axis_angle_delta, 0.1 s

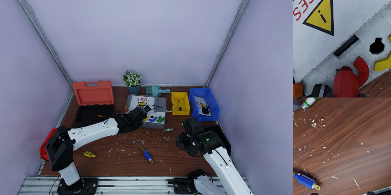R 156 -247 169, 31 11 -94, -51 -82 -26, 49. L 338 6 147, 70 -7 -71, -57 -65 -50, 26. Camera -117 -69 877, 64 1 -77, 0 -100 -1

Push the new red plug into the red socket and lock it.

right position: 0.0 0.0 0.0; gripper: 5.0
left position: 0.5 0.1 -0.7; rotation: 0.47 0.86 0.18 0.5; gripper: 1.4
